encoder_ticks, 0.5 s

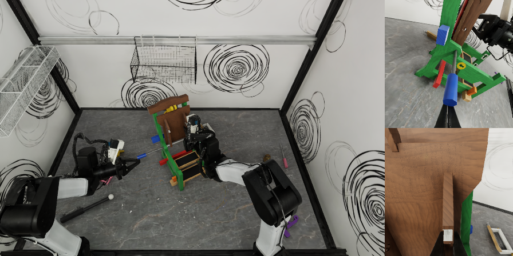R joints 30 104 54 40 3 1, 455 -41 192, 87 46 -17, 47 -88 -1, 8. L joints -1 94 30 34 59 -7, 339 161 123, 45 -86 -23, -69 -50 52, 3. Camera -125 -53 897, 64 -1 -77, -1 -100 1
2392,3233,2664,2502,2078,2060,8,2041,3112,2388,2439,2715,1965,3

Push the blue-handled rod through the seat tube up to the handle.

2391,3232,2664,2501,2068,2058,0,2039,3113,2396,2464,2714,1954,4
